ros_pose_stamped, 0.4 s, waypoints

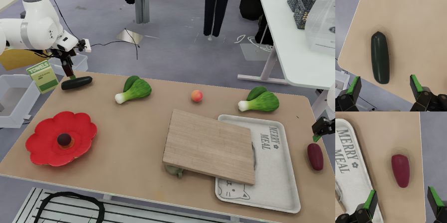R 493 -547 111, 0 0 -100, -7 -100 0, 81. L 717 482 105, 12 1 -99, -87 -49 -11, 81. Camera -1 -71 744, 65 10 -75, 16 -99 0
right_pose: {position: {x: 0.4933, y: -0.5470, z: 0.1109}, orientation: {x: -0.999, y: 0.036, z: 0.000, w: 0.001}}
right_gripper: {position: 0.0809}
left_pose: {position: {x: 0.7168, y: 0.4823, z: 0.1053}, orientation: {x: -0.861, y: 0.504, z: -0.049, w: 0.037}}
left_gripper: {position: 0.0812}

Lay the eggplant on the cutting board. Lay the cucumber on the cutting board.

right_pose: {position: {x: 0.4921, y: -0.5474, z: 0.0861}, orientation: {x: -1.000, y: 0.027, z: 0.001, w: 0.001}}
right_gripper: {position: 0.0733}
left_pose: {position: {x: 0.7236, y: 0.4890, z: 0.0816}, orientation: {x: -0.869, y: 0.489, z: -0.057, w: 0.040}}
left_gripper: {position: 0.0744}
